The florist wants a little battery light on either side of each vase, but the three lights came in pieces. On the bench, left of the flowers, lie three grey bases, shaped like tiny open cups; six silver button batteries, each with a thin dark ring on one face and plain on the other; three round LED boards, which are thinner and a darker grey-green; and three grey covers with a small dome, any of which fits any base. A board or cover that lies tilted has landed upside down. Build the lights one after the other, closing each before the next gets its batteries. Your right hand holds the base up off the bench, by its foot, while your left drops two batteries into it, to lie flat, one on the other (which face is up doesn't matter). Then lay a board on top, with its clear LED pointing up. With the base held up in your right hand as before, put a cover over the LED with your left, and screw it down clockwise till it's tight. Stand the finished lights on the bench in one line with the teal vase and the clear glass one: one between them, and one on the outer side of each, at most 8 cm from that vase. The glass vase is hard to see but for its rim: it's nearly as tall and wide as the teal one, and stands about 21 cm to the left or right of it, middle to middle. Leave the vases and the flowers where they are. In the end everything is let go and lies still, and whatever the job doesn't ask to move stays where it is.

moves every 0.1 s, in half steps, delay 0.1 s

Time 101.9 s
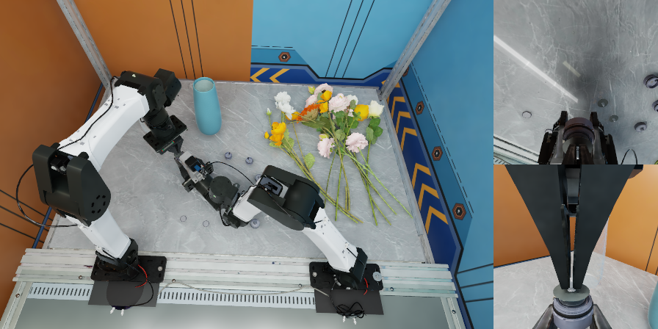C559 R455678362431485571572489568026 L455671361513599499571491569003

hold
hold
hold
hold
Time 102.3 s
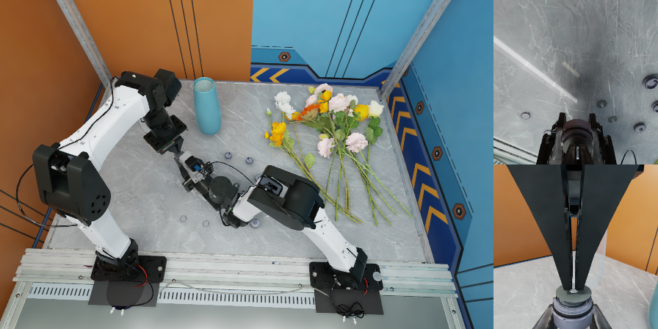C559 R455678362431485571572489568026 L455671361513599500571491569003

hold
hold
hold
hold
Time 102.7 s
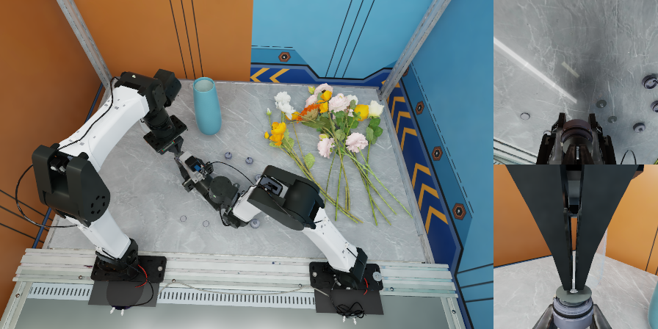C559 R455678362431485571572489568026 L455671361514599500571490569003

hold
L499500499500502500540
L499500499500502500540
L500500500500502500531
